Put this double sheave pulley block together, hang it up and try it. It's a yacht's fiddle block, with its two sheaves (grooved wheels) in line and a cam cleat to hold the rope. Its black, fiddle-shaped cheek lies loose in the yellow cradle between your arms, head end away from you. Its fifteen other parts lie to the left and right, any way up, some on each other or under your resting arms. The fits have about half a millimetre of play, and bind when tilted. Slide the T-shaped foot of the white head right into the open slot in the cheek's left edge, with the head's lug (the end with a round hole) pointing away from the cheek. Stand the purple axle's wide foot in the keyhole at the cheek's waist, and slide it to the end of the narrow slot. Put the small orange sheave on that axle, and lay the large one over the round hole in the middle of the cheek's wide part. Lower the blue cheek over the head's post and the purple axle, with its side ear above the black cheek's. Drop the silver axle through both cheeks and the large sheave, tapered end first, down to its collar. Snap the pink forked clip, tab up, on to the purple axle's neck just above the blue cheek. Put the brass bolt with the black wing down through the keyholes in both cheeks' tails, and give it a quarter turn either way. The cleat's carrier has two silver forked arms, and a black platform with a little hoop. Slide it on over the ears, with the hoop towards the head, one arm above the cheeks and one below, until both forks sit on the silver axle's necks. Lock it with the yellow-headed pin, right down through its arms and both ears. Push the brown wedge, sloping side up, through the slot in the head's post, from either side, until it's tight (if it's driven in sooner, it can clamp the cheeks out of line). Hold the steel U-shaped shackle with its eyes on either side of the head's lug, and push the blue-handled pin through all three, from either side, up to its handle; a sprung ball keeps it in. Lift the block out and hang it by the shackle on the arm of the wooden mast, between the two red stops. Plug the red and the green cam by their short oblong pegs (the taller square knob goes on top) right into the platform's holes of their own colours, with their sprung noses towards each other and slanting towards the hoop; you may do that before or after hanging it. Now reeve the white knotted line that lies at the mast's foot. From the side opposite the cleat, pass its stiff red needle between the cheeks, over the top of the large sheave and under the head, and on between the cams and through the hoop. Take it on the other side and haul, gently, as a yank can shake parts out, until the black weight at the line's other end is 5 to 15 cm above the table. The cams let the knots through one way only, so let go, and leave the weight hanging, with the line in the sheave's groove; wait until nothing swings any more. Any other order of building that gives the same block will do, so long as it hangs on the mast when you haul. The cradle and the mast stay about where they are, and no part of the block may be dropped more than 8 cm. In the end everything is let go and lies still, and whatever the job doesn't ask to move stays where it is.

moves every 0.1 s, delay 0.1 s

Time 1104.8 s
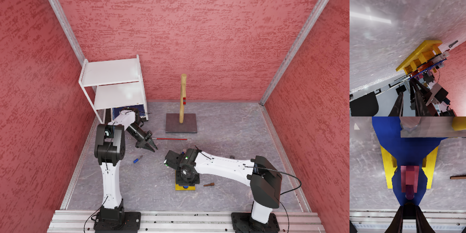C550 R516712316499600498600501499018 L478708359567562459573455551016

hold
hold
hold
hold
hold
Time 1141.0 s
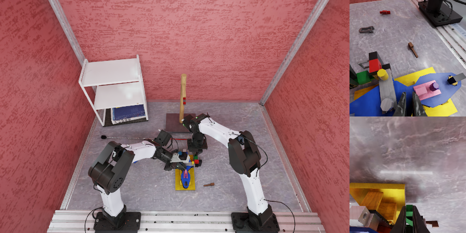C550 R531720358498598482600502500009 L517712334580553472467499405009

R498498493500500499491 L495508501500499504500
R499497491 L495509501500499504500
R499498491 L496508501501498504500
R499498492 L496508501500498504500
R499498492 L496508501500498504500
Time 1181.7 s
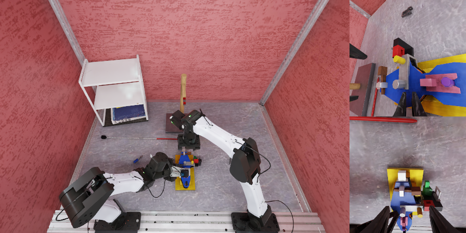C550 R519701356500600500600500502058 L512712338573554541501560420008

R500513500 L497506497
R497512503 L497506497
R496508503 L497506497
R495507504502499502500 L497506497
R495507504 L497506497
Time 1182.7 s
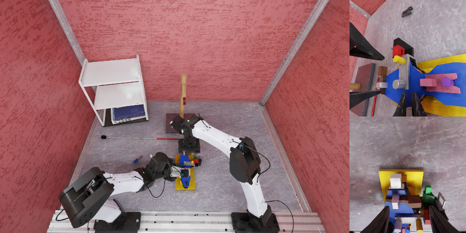C550 R521709354502600498600498502058 L512712338573554541501560420008

R496505504 L497506497
R496502504 L497506497
R496502504 L497506497
R497501503 L497506497
R497501503 L497506497
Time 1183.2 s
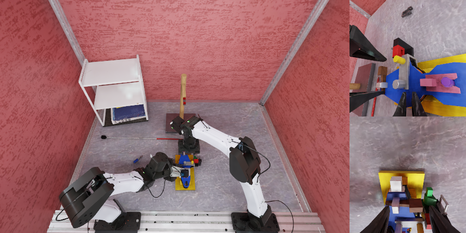C550 R520711355501600499600499502058 L512712338573554541501560420008

R498501502 L497506497
R499501502 L497506497
L497506497
L497506497
L497506497
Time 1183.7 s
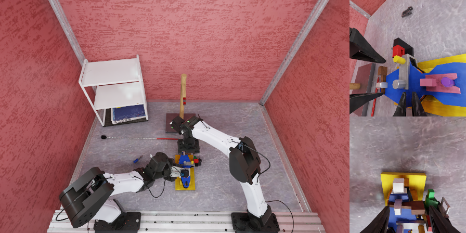C550 R519711355500600500600500503058 L512712338573554541501560420008

L497506497
L497506497
L497506497
R500501499500500499489 L497506497
R500501499500500499489 L497506497
R500501500500501499493 L497506497
L497506497
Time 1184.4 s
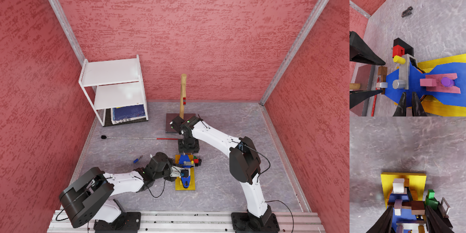C550 R520711356500600500600500503048 L512712338573554541501560420008

L497506497
L497506497
L497506497
L497506497
R500500500499500500495 L497506497
R499499500500500500495 L497506497
R499498499500500500494 L497506497
R499498499 L497506497
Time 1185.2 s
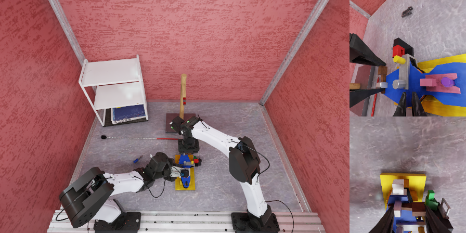C550 R520711356501600500600499503043 L512712338573554541501560420008

R500499500500500500495 L497506497
L497506497
L497506497
L497506497
L497506497
L497506497
L497506497
L497506497
L497506497
L497506497
L497506497
L497506497
L497506497
L497506497
L497506497
L497506497
L497506497
L497506497
L497506497
L497506497
L497506497
R500499500500500500514 L497506497
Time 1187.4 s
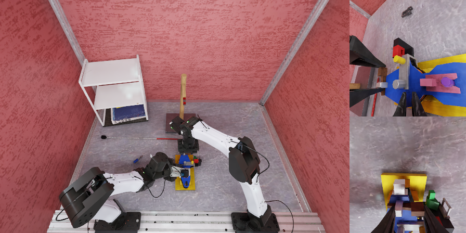C550 R519711356501600500600499503040 L512712338573554541501560420008

R500499500500500500514 L497506497
R499500501500500500509 L497506497
R497501502 L497506498
R496501503 L497506497
R497502503 L497506497
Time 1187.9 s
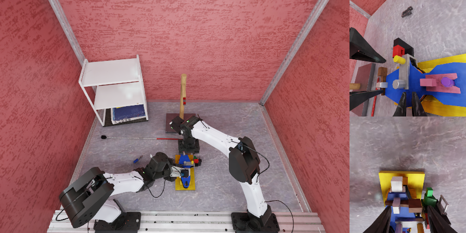C550 R520711355502600499600498503053 L512712338573554541501560420008

R497496503 L497506497
R497491502 L497506497
R498485502 L500495497499500501500
R501481499 L502483497500501500500
R513479497498500498500 L502477502494496499500
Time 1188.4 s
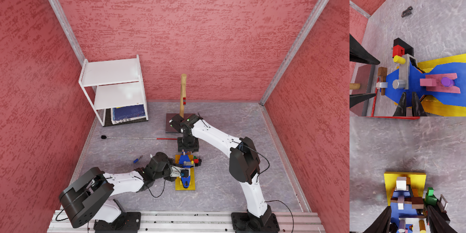C550 R519706356500600501600500503053 L512712338572556541500559419008

R525478495496500497500 L503471508489491497500
R538487491495499496500 L506469513488489495500
R547492491495499497500 L511462517491488491500
R550496487496497497500 L513459520494487489500
R534496490498497499500 L519453523501490486500
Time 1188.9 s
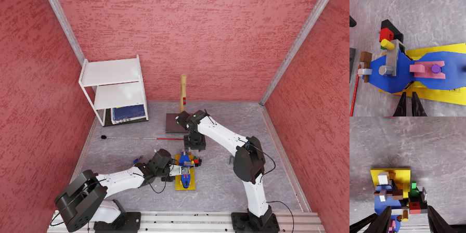C550 R532704354505600495600495501053 L507716334559574531503536407008

R530499492498496500500 L524447528503490484500
R532502494498497500500 L526445530503489483500
R541504491497497500500 L527443532503487482500
R531500494 L527445531506490482500
R530500495499498501500 L526446531506489482500
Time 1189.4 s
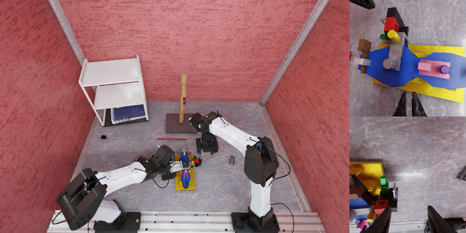C550 R547706351508599489600492501053 L506714336554579528514523404008

R531501495499498501500 L526446531504488483500
R539505491497499501500 L528444533504487483500
R531502493 L529444533507490482500
R531502494498500502500 L527447532506489483518
R532503493498499502500 L526448532505488484518
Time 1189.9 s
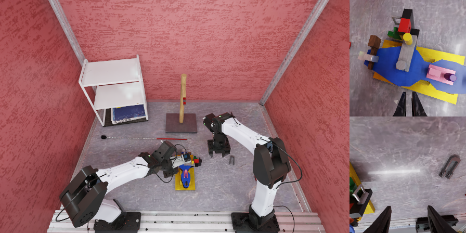C550 R560708350508598485600492499053 L506712337549583525527513404016

R539506489497500501500 L528446534504486483509
R530503492 L528447533507489483500
R530503493498501502485 L527448532507489483500
R532504493498502503485 L527449532506488484500
R539506489496503503491 L528448535505486484500
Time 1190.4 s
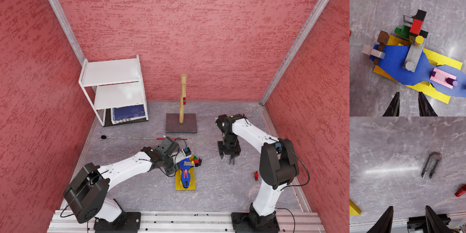C550 R572711348508598480600491496043 L507709338545587522538503408026

R530503490497502502500 L528449534508489484500
R527503491498502503484 L527450533507488484500
R529504490497502503484 L526451532506487484500
R537506488496505504491 L528450535505485484500
R529504490497504504500 L528451534508488484500
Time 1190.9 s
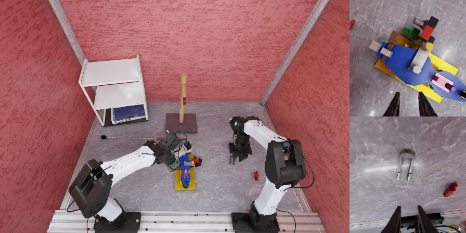C550 R588714346504596474599493486023 L507706341540590518553494415026

R528505489497503504500 L527452534508488485500
R529507488496503505500 L526453533507487485500
R536510487495506505500 L527452535506485486500
R527509488496505504500 L527453534509488485500
R525511487495504505500 L527454533508488486500
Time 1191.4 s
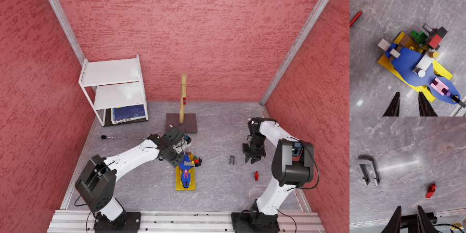C550 R603715343497596472596495474023 L508703343535592515565488425026

R523511488495503506500 L526456532508488486500
R526512488494504506500 L527455534508487486500
R525510489495504506500 L526456534509488485500
R514506494497501505500 L525458532511491485500
R505501497499499504500 L526457534508487486500
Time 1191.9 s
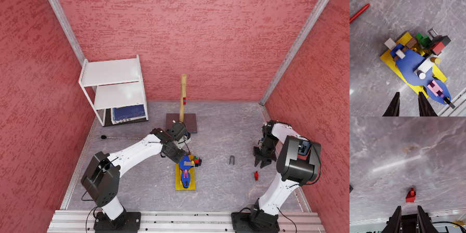C550 R613719340491594467594498467023 L508701344531594512573484434026

R499500498499498503500 L527455536506483487500
R497500497499498503500 L528453538504479488500
R496500497499498503500 L525456536505480489500
R496500497499499503500 L523459532505481489500
R496500497 L522462531505482490500
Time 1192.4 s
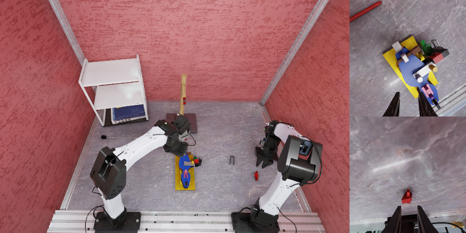C550 R614719340491594468595499468023 L510696348525597507586481452026

R496500497 L522462531506482490500
R496500497 L522462533506483490500
R497500497 L521465531508486489500
R497500497 L521467529511490488500
R498500497 L521470526513494487500
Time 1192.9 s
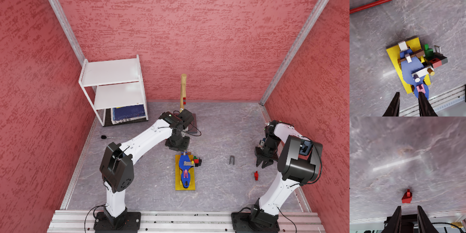C550 R614719340490594467595499469023 L511693350520598503593482468026

R498500498 L523470527515496487500
L524470529516497486500
L525470529516498486500
L524471527515499486500
L522475525514500488500
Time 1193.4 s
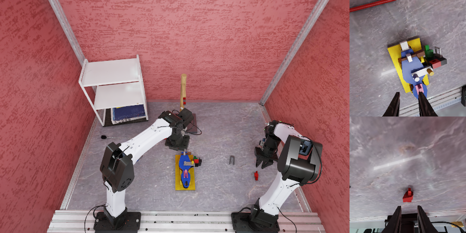C550 R614719339489594467595500469023 L511692351521598504594481472026

L517481520512500490500
L513485515509500492500
L510488511507500493500
L508492508505500495500
L505496505503500497500
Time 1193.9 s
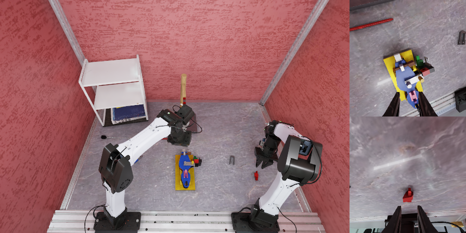C550 R614719339489594467595500469023 L515686356529595514592476470026

L503500503
L501501500
L500502499
L499502499
L499502499
L499502499
L499502499
L499502499
L499502499
L499502499
L499502499
R499509497 L499502499
R497516495 L499502499
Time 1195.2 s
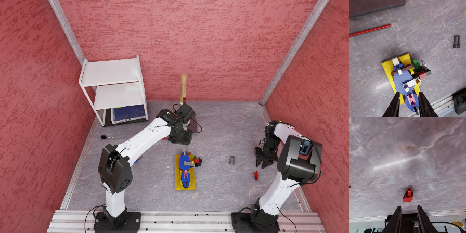C550 R613719339489593466595500469023 L516686357531594515592475470026

R498516496 L499502499
R500515502503499499495 L499502499
R501513505504499498495 L499502499
R502511506504499498500
R502510505503500498500
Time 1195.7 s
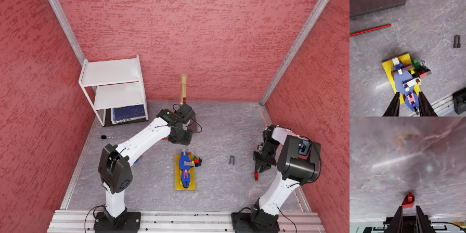C550 R612724335488592464595500469019 L516686357530594515592475470026

R501510505504500498500
R501510504503500499500
R501510504503499499500
R502510505503500498500
R501512505503499498500
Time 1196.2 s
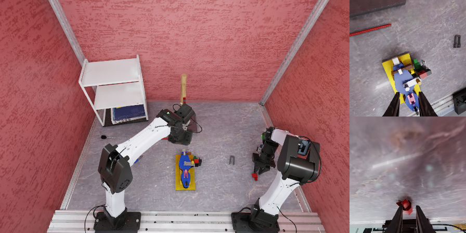C550 R612726335487592464595501469019 L516686356530594515592475470026

R502511505503499498500
R503510505503499497500
R504506507503499497500
R504506507503499497500
R505506507503499497500
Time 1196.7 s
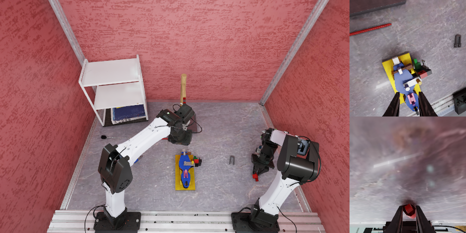C550 R611728334486592464595502468019 L516686356530594515592475470026

R505506507503499497500
R504503505503499498500
R503501504
R502501504
R502501504
R502501504
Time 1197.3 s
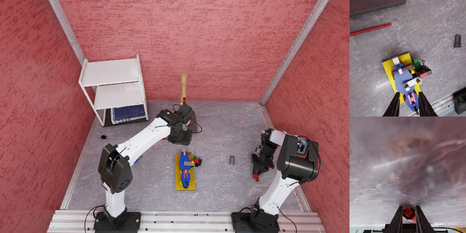C550 R611729335488593465595501469019 L516686356530594515592475470026

R502501504
R502501503
R502501502
R502501502
R502501502
R502501502
R502501502
R502501502
R502501502
R502500502
R502501502
R501501502
R502500502501500499481
R502501502501500499481
R500500502501501500486
R499500503501501501487
